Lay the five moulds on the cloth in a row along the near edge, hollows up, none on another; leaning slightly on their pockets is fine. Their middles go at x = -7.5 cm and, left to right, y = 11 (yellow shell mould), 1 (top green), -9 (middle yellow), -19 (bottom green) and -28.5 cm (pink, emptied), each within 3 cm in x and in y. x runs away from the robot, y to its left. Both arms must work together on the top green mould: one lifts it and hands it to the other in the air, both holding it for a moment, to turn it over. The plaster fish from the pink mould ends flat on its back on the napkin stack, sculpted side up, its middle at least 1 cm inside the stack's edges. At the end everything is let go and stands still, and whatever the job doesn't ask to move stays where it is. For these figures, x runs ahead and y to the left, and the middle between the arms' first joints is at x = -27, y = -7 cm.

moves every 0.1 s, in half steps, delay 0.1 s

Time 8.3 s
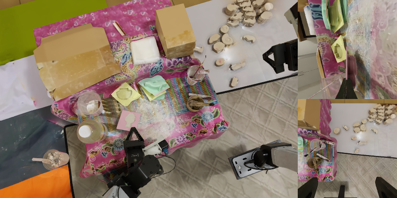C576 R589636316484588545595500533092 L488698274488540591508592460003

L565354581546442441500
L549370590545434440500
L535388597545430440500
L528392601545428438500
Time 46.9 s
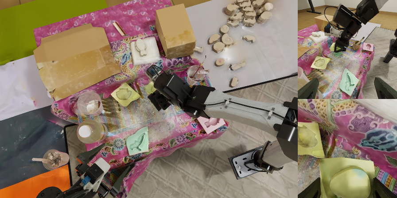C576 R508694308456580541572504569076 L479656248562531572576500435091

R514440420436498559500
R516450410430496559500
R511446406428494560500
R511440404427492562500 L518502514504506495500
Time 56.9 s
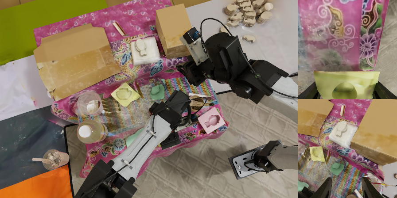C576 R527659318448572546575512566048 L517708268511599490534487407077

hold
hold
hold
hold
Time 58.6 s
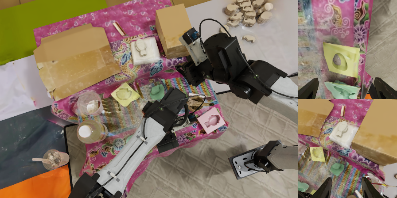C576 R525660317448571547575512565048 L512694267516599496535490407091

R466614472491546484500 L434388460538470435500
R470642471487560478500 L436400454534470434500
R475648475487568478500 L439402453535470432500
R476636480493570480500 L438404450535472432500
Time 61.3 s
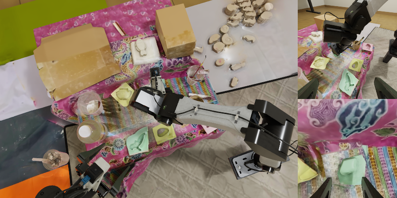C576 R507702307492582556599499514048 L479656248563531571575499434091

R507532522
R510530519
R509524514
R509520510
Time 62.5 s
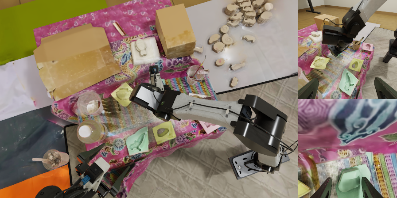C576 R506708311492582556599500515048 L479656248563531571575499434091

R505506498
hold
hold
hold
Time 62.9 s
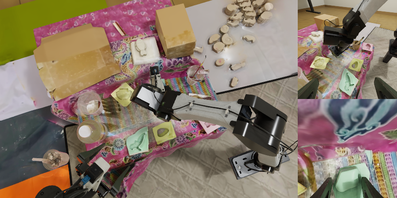C576 R507709310493583556599499515048 L479656248563531571575499434091

hold
R500498500502500501495
R500498500502500501495
R500498500500500500490
R497496501500500500490
R497496501502500501490
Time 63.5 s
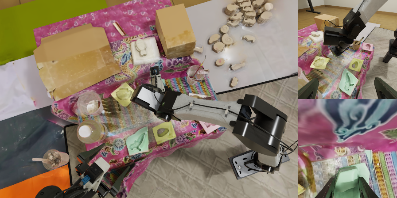C576 R507709310492583556599499515037 L479656248563531571575499434091

R497496501502500501490
R499496502502500501490
R499496502502500501495
R499496502500500500495
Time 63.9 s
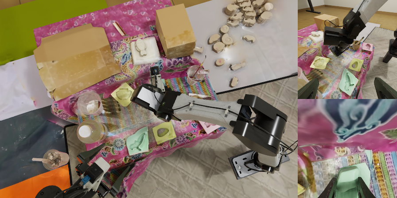C576 R507709310492583556599499515034 L479656248563531571575499434091

R500476500500500500495
R500454500502500501505
R502410490499498508500
R501368481497498520500
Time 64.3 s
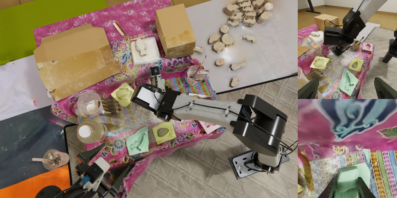C576 R509709310495584554599496515034 L479656248562531571576499434091

R491356469488492547500
R485368460478488569500
R499404446467484575500
R508434435458480570500
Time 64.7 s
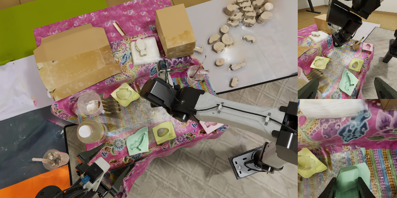C576 R509689306475583551597519518034 L479656248562531572576499435091

R504442424456476571500
R499436420454474574500
R499430418453474576500 L519502512504502495500
R500426416453472576500 L536504524507506492500
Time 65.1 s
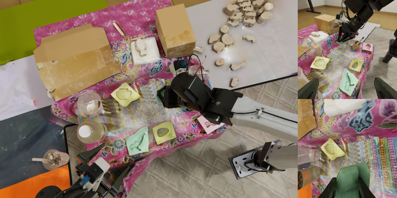C576 R512681299442574534581555519034 L479655249562530572576500435091

R501426415452470576500 L562522539506512485500
R504426412452470574500 L575556550496514483500
R509428409450468573500 L580568554492512482495
R512428408449468572500 L581568552492512482495
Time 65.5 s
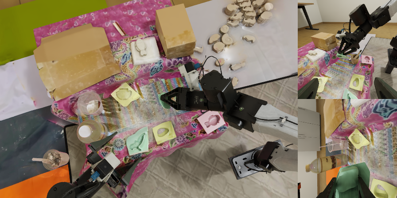C576 R513670292413547517549586515034 L490650256571513570570506428090

R514442420452470557500 L578568549491512484492
R515458429456472541500 L576568547491512486495
R514466441462476532500 L568566535490512487500
R513466449467478530500 L557556524493510491500
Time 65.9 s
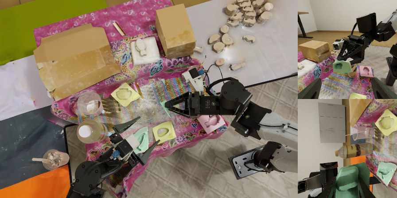C576 R514661283402517502517598504034 L503654267577501564564504423082

R511480461474484518500 L535544509491508496500
R508498473479488505500 L520532499490504498500
R505504482485490499500 L511512494494504498500
R503500486491492501500 L512508492
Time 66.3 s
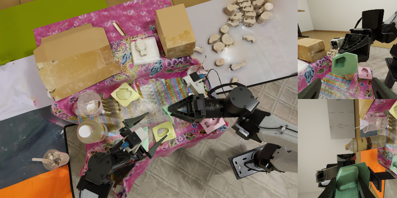C576 R515658279400507496507600495034 L508659270578501562562500422082

R503498486493492502500 L510510491
R502500488496494500500 L510510491
R504502491496496499500 L507510494
R502500494 L504510495
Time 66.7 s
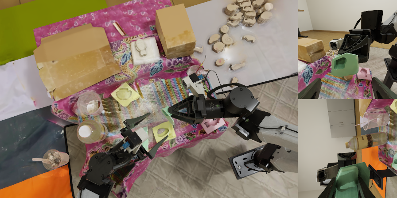C576 R515658278400506493507600493034 L508659270579501561561499421082

R501500496 L501508496
L501506496
L501506496
L501506496
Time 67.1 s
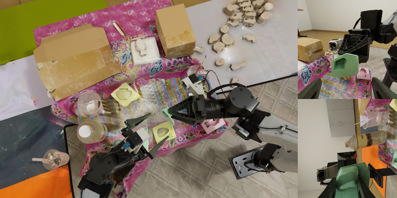C576 R515658278400507492507599492034 L509660270579501561561499421082

R500496500 L499506497
R500496500 L498506499
R500496500 L498506499
R500496500 L498506499
L498504499
hold
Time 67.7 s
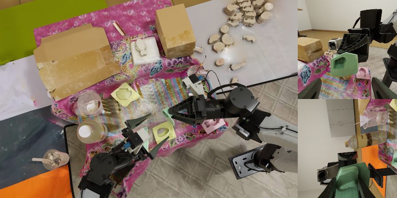C576 R515658278400507492507599492034 L509660270579501561561499421082

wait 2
L511502515503500499500
L525504529503502497500
L537504538
L542486540
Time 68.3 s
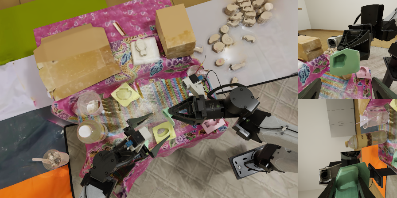C576 R515658278400507492507599492034 L511664271580502560560498420082

L536470535508500495500
L527470530508498495500
L519474522506498496500
L516474519506498496500
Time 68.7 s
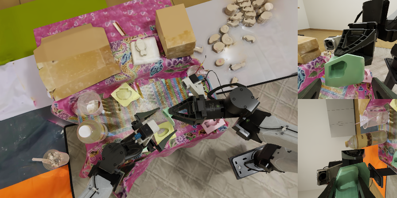C576 R515658278400507492507599492034 L516664275580502559559498420082

L512474518506498496500
L509476514505498498500
L508474512505498498500
L506474511506500496500
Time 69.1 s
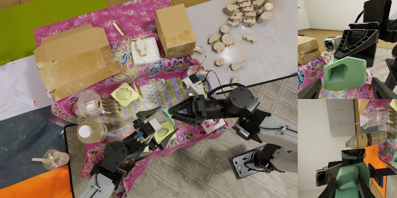C576 R515658278400507492507599492034 L517664276580502560560498420082

L506474511506500496500
L506474511506500496500
L505480508
L503490503
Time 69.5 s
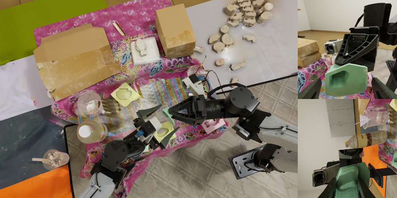C576 R515658278400507492507599492034 L517662277580500560560498420082

L502496501
hold
hold
L502498501500500500495
L502498501500500500495
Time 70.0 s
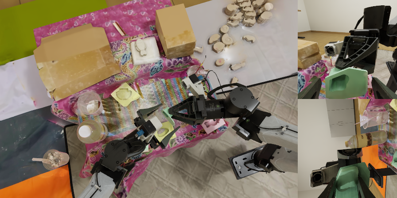C576 R515658278400507492507599492034 L517661277580499560560499420082

L500500500500500500490
L500502500500500500490
L500502500500500500490
L500502500499500502490
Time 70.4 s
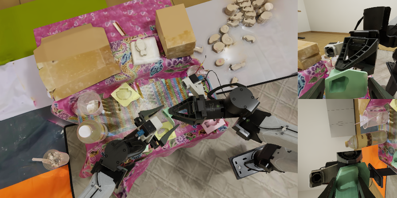C576 R515658278400507492507599492034 L518661277580499560560499420068

L498502499500500500490
L498500499500500500490
L501500498500500500490
L501500498500500500495
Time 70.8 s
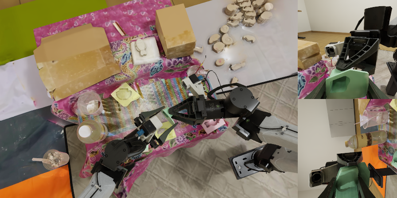C576 R515658278401507492507599492034 L518661278580499560560499420060

L501500498500500500495
L501500498500500500495
L501500498500500500505
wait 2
R500500500499500502515
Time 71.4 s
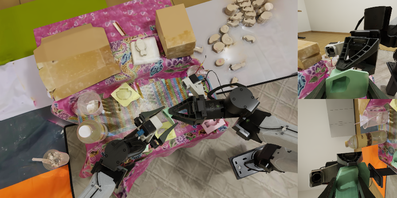C576 R515658278401507492507599492034 L518661278580499560560499420060

R500500500499500502515
R500500500500500500509
R500506500 L496500500
R500504500 L496500500
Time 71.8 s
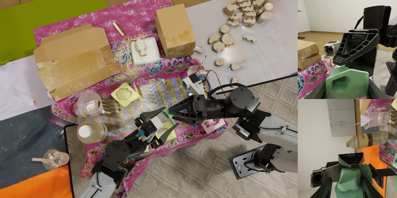C576 R515657278400506492506600493048 L518661277580499560560499420060

L496500500
R527502502 L477502487499500502500
R552500505 L458506471499500504500
R564494512510502491500 L473518470492506521500
R559492514520502482500 L497530480487512534500
R553480518534502479500 L520528488490518543500
